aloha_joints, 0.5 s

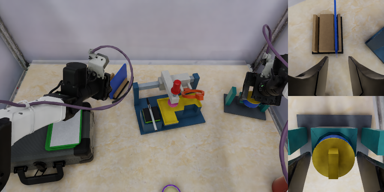R joints -17 114 86 -24 -2 -2, 477 -445 88, 58 -14 -81, -24 -97 -1, 78. L joints -16 109 69 14 9 5, 509 135 121, 79 -40 -45, -45 -89 0, 34. Camera 8 5 719, 61 -2 -79, -1 -100 2
[-0.280, 1.904, 1.204, 0.238, 0.164, 0.081, 0.40, -0.291, 1.995, 1.509, -0.427, -0.033, -0.033, 0.90]

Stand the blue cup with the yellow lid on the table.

[-0.280, 1.904, 1.204, 0.238, 0.164, 0.081, 0.40, -0.291, 1.995, 1.509, -0.425, -0.023, -0.030, 0.24]
